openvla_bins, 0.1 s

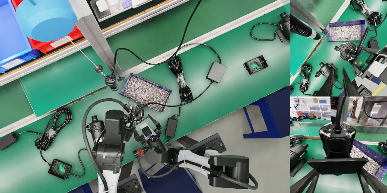R -16 115 967, -50 -78 37, 85 -53 4, 80. L -86 91 843, 9 -31 95, 89 45 6, 18. Camera 1087, 0 -10 -100

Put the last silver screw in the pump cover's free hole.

128 128 128 128 128 128 207 127 131 126 134 128 135 68
